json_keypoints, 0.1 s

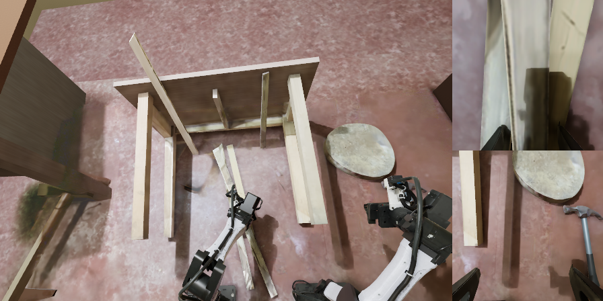R 272 -391 312, 48 -1 -87, 0 -100 1, 92. L 312 74 25, 22 9 -97, 32 -95 -1, 49. Camera 142 -3 1150, 40 11 -91, -3 -99 -14
{"right": {"points": [213.6, -389.5, 417.2, 272.0, -335.3, 311.5, 271.5, -447.0, 313.0]}, "left": {"points": [285.5, 63.1, 141.2, 323.2, 40.7, 24.2, 301.1, 106.5, 25.1]}}

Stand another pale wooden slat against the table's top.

{"right": {"points": [213.6, -389.5, 417.4, 272.1, -335.3, 311.7, 271.6, -447.1, 313.2]}, "left": {"points": [285.5, 64.5, 140.2, 316.8, 61.7, 23.5, 307.7, 88.9, 24.0]}}
